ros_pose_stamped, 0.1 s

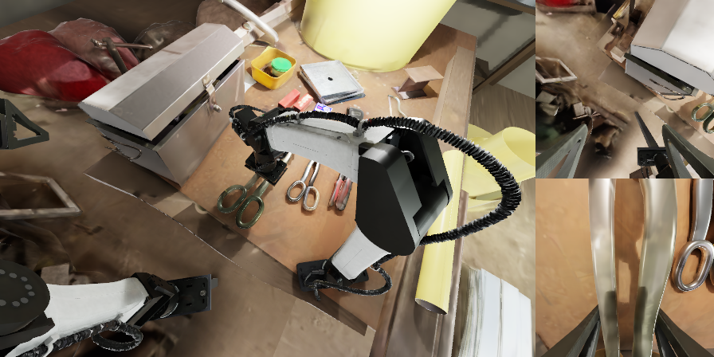R 303 -66 62, 12 -12 -99, -69 -73 0, 61. L 281 387 304, 46 -2 -89, -2 -100 1, 94. Camera 34 15 574, 44 -15 -89, -13 -99 10
right_pose: {position: {x: 0.3029, y: -0.0664, z: 0.0619}, orientation: {x: 0.926, y: -0.368, z: 0.075, w: 0.032}}
right_gripper: {position: 0.0613}
left_pose: {position: {x: 0.2811, y: 0.3874, z: 0.3041}, orientation: {x: 0.971, y: -0.008, z: 0.237, w: 0.008}}
left_gripper: {position: 0.0940}

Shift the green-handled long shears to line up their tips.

right_pose: {position: {x: 0.3061, y: -0.0678, z: 0.0604}, orientation: {x: 0.929, y: -0.361, z: 0.076, w: 0.032}}
right_gripper: {position: 0.0203}
left_pose: {position: {x: 0.2811, y: 0.3871, z: 0.3043}, orientation: {x: 0.971, y: -0.008, z: 0.238, w: 0.008}}
